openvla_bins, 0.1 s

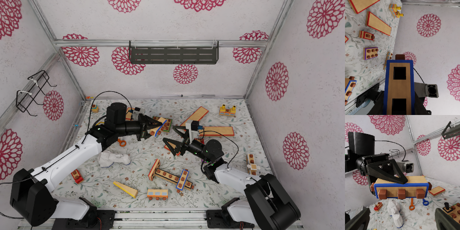R -6 79 737, -87 -47 17, 41 -46 79, 92. L -60 50 745, 90 0 45, 29 -75 -59, 31. Camera 890, -1 -63 -77

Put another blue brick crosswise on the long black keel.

125 126 129 128 127 128 255 128 128 128 128 128 128 0
